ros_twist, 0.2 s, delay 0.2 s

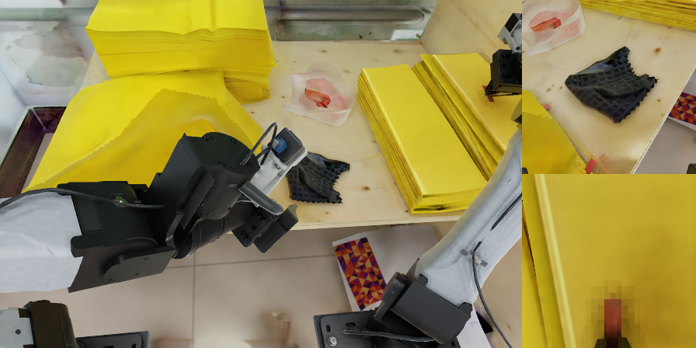R 397 -536 149, 44 -9 -90, -18 -98 1, 8. L 188 -62 157, 60 -61 -52, -78 -58 -23, 91. Camera -83 -5 545, 60 -10 -79, -10 -99 5

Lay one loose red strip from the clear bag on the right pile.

right_twist: {linear: {x: -0.001, y: 0.001, z: -0.028}, angular: {x: 0.02, y: 0.02, z: 0.00}}
right_gripper: {position: 0.007}
left_twist: {linear: {x: 0.000, y: 0.000, z: 0.000}, angular: {x: 0.00, y: 0.00, z: 0.00}}
left_gripper: {position: 0.092}
